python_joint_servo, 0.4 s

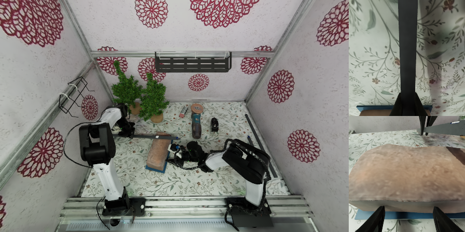R joints 48 115 41 47 -25 -11, 251 87 53, 23 89 -39, 97 -24 1, 69. L joints 8 118 90 -66 6 -69, 374 335 64, -4 -12 -99, 97 -24 -1, 14. Camera -56 59 795, 63 0 -77, -1 -100 0
right.servo_j([0.840, 2.011, 0.715, 0.826, -0.429, -0.195])
right.gripper.move(0.069)
left.servo_j([0.135, 2.062, 1.577, -1.145, 0.110, -1.208])
left.gripper.move(0.014)

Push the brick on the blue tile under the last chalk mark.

right.servo_j([0.873, 2.055, 0.782, 0.807, -0.405, -0.175])
right.gripper.move(0.070)
left.gripper.move(0.000)
